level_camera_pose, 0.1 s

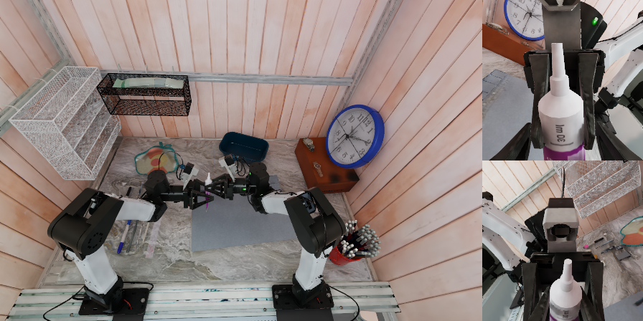R -88 645 419, -100 2 -2, -1 53 85, 26. L -79 671 403, 100 2 3, 3 -52 -85, 65. Camera 853, 3 77 64, 100 -4 0
R478661355400502498499553585026 L480668351600502503503448415065

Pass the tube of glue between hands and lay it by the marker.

R478661355400502498499553585020 L480668351600502503503448415026
